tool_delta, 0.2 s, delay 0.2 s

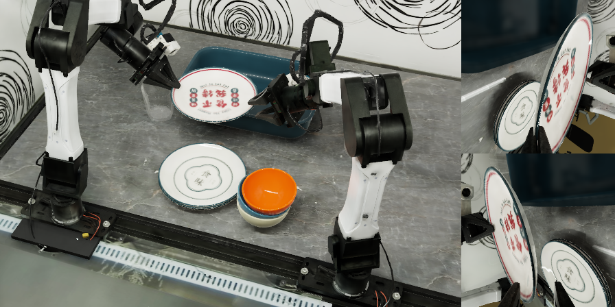R 63 929 1095, -73 57 38, 49 82 -28, 30. L -127 933 1180, 77 58 -27, 55 -81 -19, 3. Camera 1089, 0 70 71, 100 0 0

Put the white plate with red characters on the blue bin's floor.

R501501515500501502499 L500500500500500500497
